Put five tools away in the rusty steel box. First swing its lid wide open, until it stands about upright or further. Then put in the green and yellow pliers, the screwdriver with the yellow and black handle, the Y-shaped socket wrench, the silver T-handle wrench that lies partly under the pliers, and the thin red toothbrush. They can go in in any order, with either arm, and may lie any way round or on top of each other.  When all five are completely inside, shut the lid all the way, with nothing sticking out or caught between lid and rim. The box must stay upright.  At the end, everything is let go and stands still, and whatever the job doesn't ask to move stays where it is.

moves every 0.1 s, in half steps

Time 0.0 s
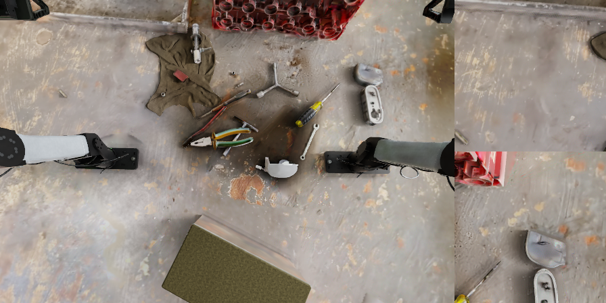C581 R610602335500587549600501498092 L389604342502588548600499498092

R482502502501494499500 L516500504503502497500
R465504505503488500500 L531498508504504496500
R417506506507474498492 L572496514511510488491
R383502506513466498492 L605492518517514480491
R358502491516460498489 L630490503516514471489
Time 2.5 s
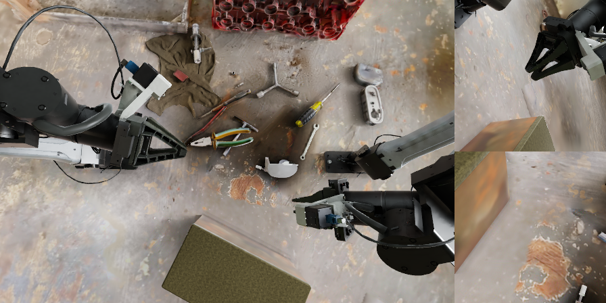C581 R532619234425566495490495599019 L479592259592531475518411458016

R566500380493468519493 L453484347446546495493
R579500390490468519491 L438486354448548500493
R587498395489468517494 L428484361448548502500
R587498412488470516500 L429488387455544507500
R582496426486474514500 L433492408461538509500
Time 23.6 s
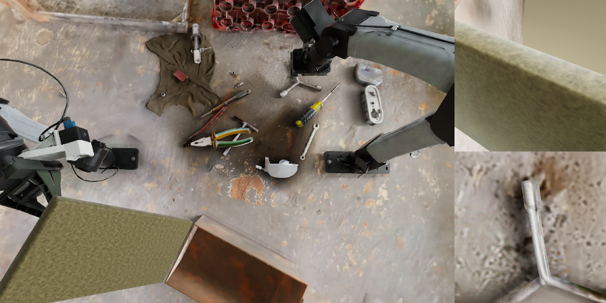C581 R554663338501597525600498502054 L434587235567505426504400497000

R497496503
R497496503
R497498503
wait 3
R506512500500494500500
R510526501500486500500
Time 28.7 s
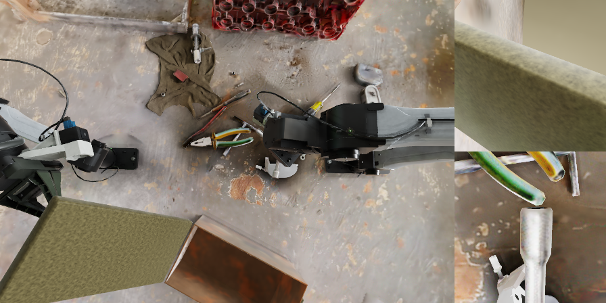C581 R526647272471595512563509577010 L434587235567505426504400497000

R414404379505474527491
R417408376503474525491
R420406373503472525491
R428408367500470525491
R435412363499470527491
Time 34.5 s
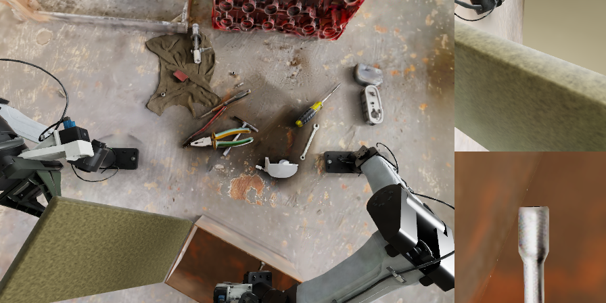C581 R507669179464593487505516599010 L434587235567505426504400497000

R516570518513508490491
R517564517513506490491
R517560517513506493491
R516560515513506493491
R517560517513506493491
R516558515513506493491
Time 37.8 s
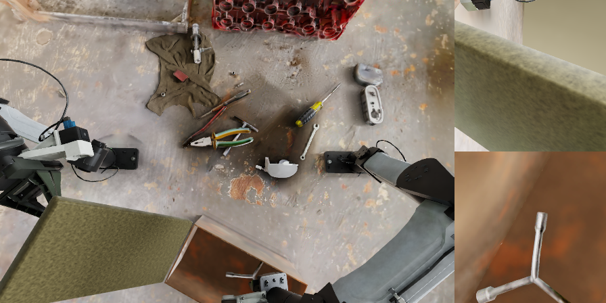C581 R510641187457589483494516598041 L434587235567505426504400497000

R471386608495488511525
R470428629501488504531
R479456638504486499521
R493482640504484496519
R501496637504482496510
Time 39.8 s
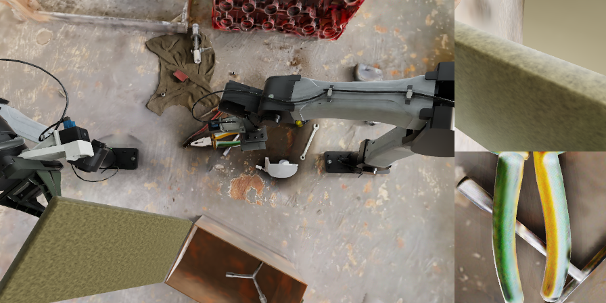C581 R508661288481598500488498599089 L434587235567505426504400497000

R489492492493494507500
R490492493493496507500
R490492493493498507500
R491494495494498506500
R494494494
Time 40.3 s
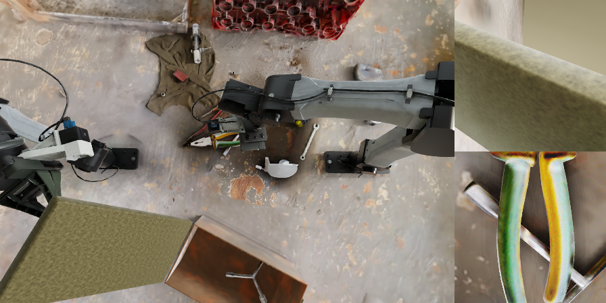C581 R507661287479598497486500599089 L434587235567505426504400497000

R496494496
R496494499
R497496500
R497496503
R499496501
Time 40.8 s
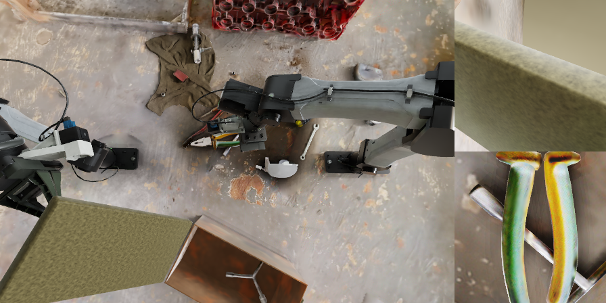C581 R507661286479598496486501599089 L434587235567505426504400497000

R499496501
R499496501
R499496501
R499496501
R499496501
R499496501
R499496501
R499496501
R499496501
R499496501
hold
R499496501
R493510502
R489522503
R480546503500498500500
R482572502500496494500
R491592497498496490500
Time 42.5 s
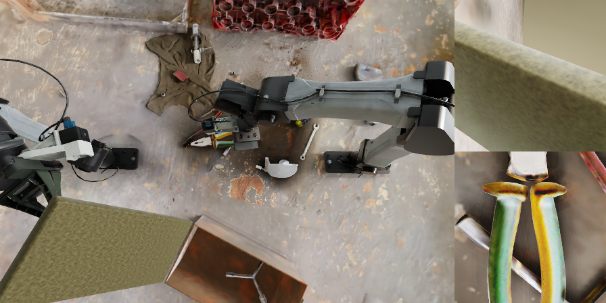C581 R502663288473596497485499599089 L434587235567505426504400497000

R501596493498496487500
R511588488497498486500
R514582488497498486500
R517568488497498489500
R517558488497498489500
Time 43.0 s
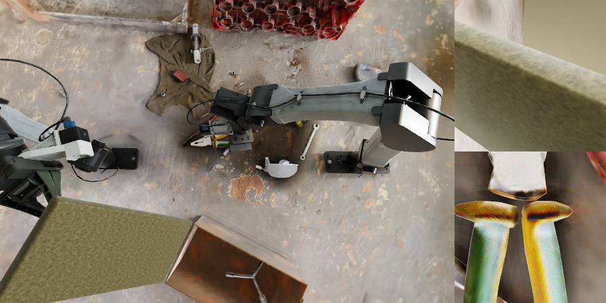C581 R498674289473596497485498599089 L434587235567505426504400497000

R521546487497498489500
R521542487497498489500
R521538487497498489500
R521538487497498489500
R521538487497498489500
R521538487497498489500
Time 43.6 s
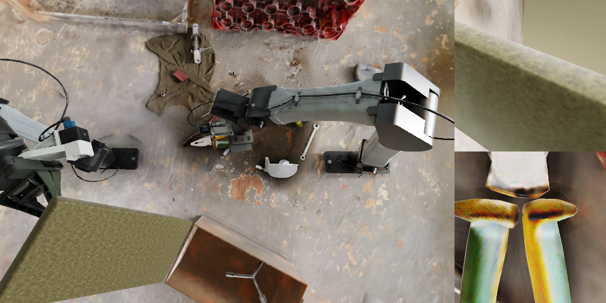C581 R499677289474597497485499599089 L434587235567505426504400497000

R517530488497498489500
R510518493498498493500
R504506496
hold
hold
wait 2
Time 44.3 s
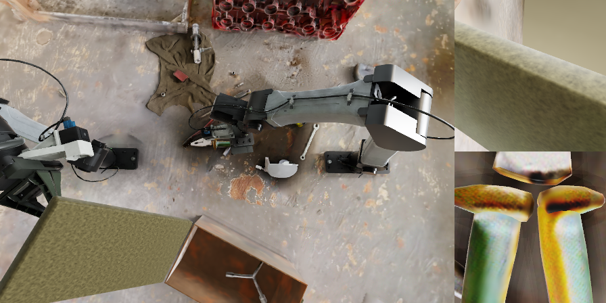C581 R500679287478597496484501599089 L434587235567505426504400497000

R503500500500500500460
R501500501500500500460
R503500500500500500460
R501500501500500500460
R501500501500500500460
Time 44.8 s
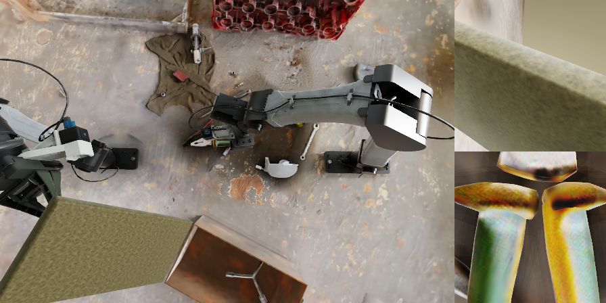C581 R501680287478597495484501599061 L434587235567505426504400497000

R501500501500500500460
R501488501
R501476501
R499440501
R496404499
R486368486503504511490
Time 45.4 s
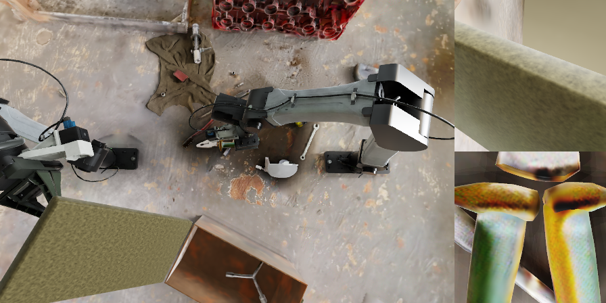C581 R507677285489599493484505599061 L434587235567505426504400497000

R468338475505508524490
R462328444505514535490
R467330419504522537490
R485354389501530534490
R493374374496536533490
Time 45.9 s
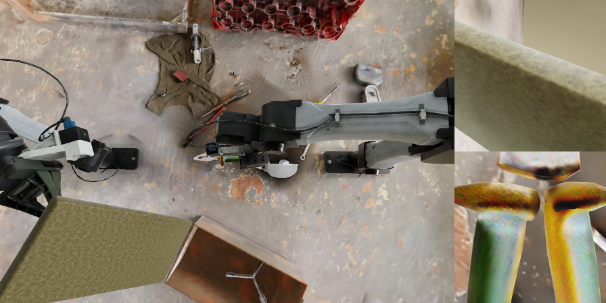C581 R508657271483598495486502599061 L434587235567505426504400497000

R502384368494542533490
R514392370492546528490
R517398372492548528490
R512398372491550530490
R497394367489552534490
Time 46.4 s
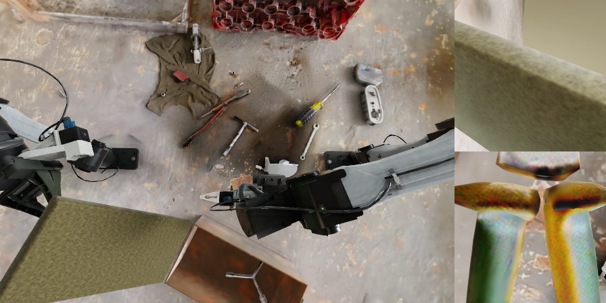C581 R515644237475597498502502600061 L434587235567505426504400497000

R486390364488552536490
R476406360487552534490
R469430359488550530490
R462450358488548527490
R453454355485546527490
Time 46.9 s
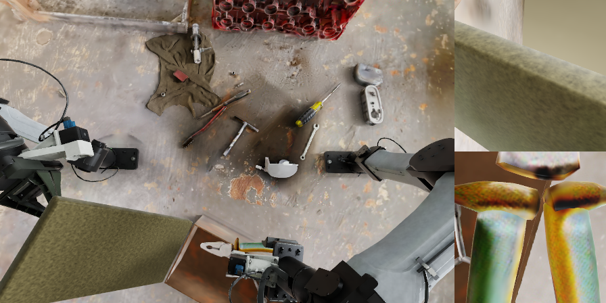C581 R516636204466594502520505598061 L434587235567505426504400497000

R448456369485542527490
R447458382485538527490
R453458419486532526490
R458458446488526524490
R467466477489520517490
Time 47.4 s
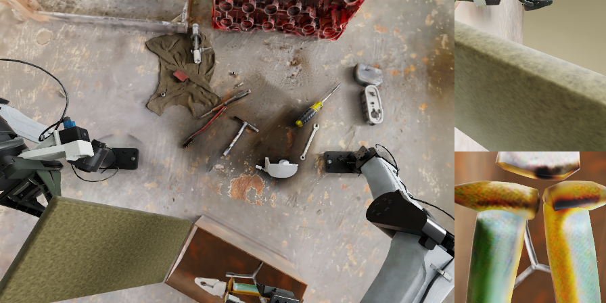C581 R511638184463593505533509594061 L434587235567505426504400497000

R470476491488514516490
R477512498485512505490
R482548502483510495490
R493566507481508485490
R490562507478508485490
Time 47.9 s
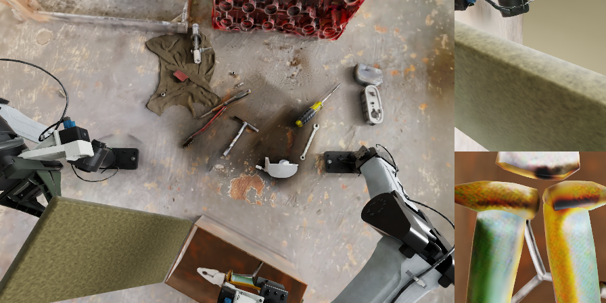C581 R510654183471596502537510592061 L434587235567505426504400497000

R489552503480506495490
R489548497483504500490
R491546495487504504490
R487542496490504507490
R483536497492504509490
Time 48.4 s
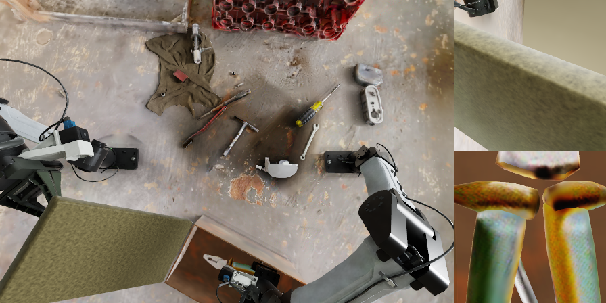C581 R511671183476597497539513591061 L434587235567505426504400497000

R483534497495504509490
R482522499496504507490
R482514499496506507490
R482502499496506507490
R483502500497504506490
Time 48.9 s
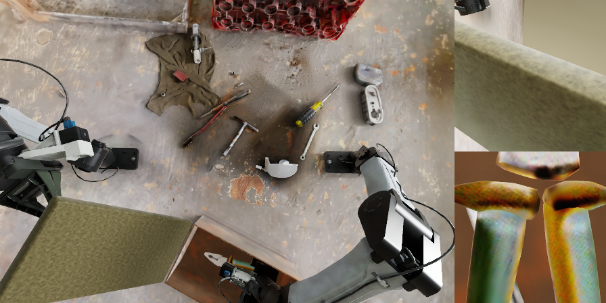C581 R511677183475597496538514591061 L434587235567505426504400497000

R483502500497504506490
R483502500497504506490
R483502500497506506490
R483502500497506506490
R483502500497504506490
R483502500497504506490
R483502500497504506515
R483502500497504506515
R483502500497506506513
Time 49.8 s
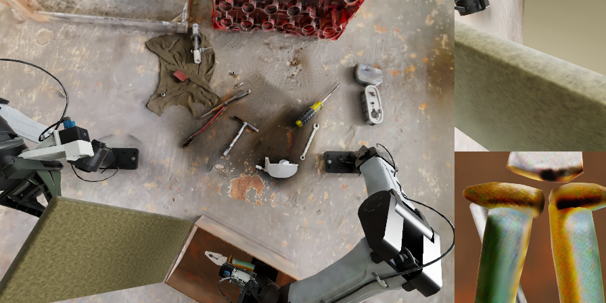C581 R511677182474596495538516591074 L434587235567505426504400497000

R486500503499506504500
R487500504
R490500504
R493490504
R496476501
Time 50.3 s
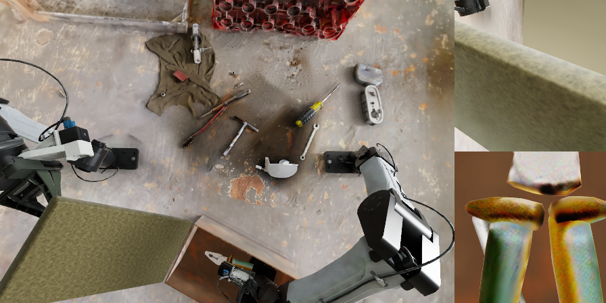C581 R510677183473596495540516590074 L434587235567505426504400497000

R496440499
R496404496
R484366485495500509500
R483344483492500511500
R487322488493500524500
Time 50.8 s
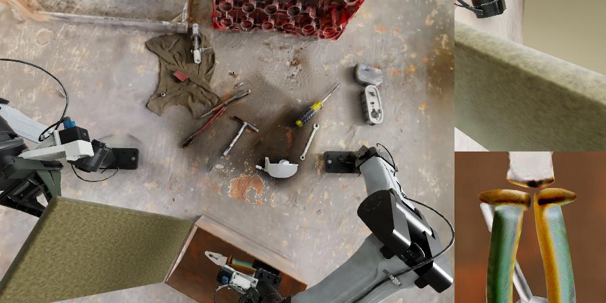C581 R511664185476597501541509591074 L434587235567505426504400497000

R493306493498498534500
R492304528502488541500
R490308551505478547500
R481350601508460535490
R477400639513446521490
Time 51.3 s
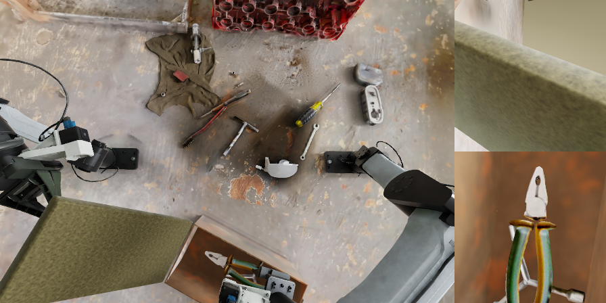C581 R508635195457590500529514595068 L434587235567505426504400497000

R471452666516438510490
R480480662516428501495
R503502644514418497495
R511510630510414496500
R521522623507412496500
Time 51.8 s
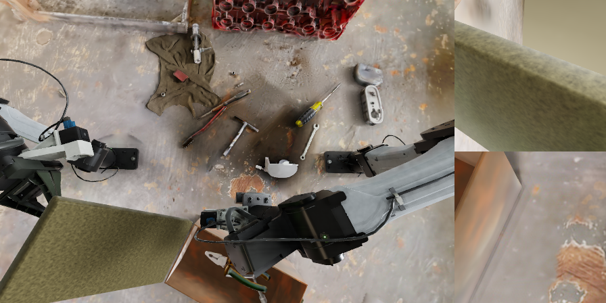C581 R502638234460592496499504600059 L434587235567505426504400497000

R521530617504412499500
R523534611503410500500
R522534607501410501500
R518534606500410503500
R513538607499410504500
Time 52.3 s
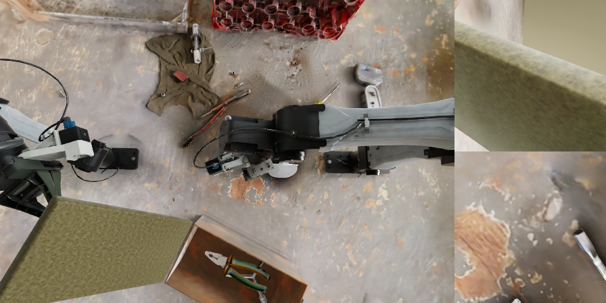C581 R504647263469594487464501593059 L434587235567505426504400497000

R515552609500410500500
R513558610500412500500
R500540600499416507500
R488522594499422513500
R483504561499436516500
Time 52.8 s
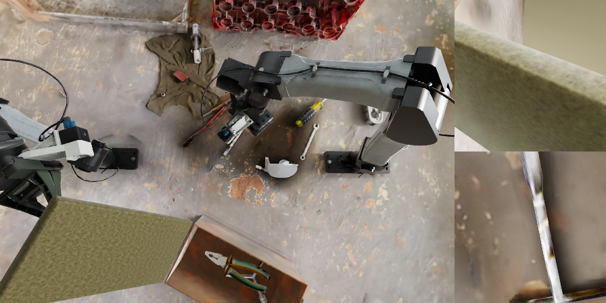C581 R509664292486597478427505569059 L434587235567505426504400497000

R481496537499450516500
R482486510496466516500
R482480496495478514500
R483478489495486511500
R483478489493492510500
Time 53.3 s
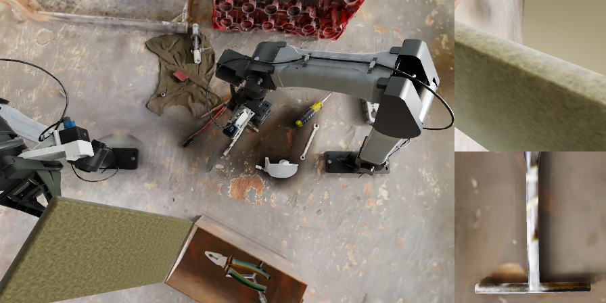C581 R509665297488597477417503556059 L434587235567505426504400497000

R481476488493494510500
R483478489493494510500
R486482489493496507500
R491488492494498506500
R494492494
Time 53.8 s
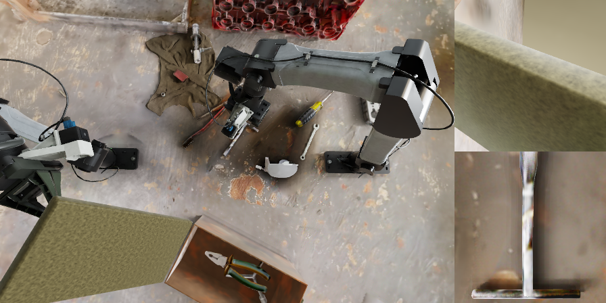C581 R507663295485595474416501554059 L434587235567505426504400497000

R497496497
hold
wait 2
R500510497
R498524493
R501548484
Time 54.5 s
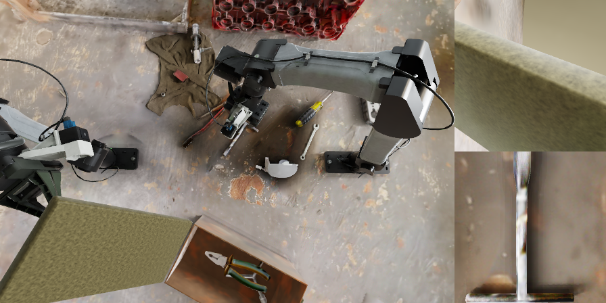C581 R506663296482595474416499554059 L434587235567505426504400497000

R507572476
R511580469497500492500
R511580469497502489500
R512574473496502487500
R512568476497504489500
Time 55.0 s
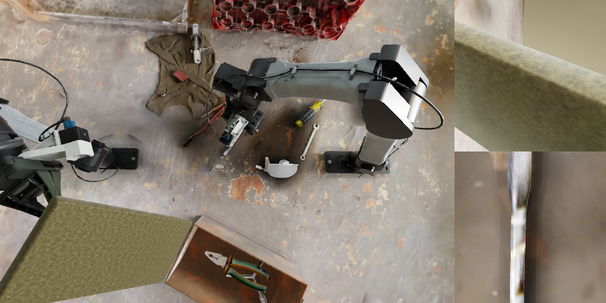C581 R504674292481595474415498553059 L434587235567505426504400497000

R514556480498504490500
R517546483498504490500
R518536487498504490500
R517530491498504490500
R518528490498502490500
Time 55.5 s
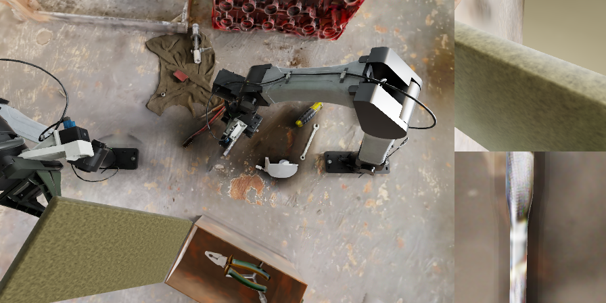C581 R503678291482595474416498554059 L434587235567505426504400497000

R517526491497502492500
R517524491498502493500
R517524491498502493500
R514520491498502493500
R508512494
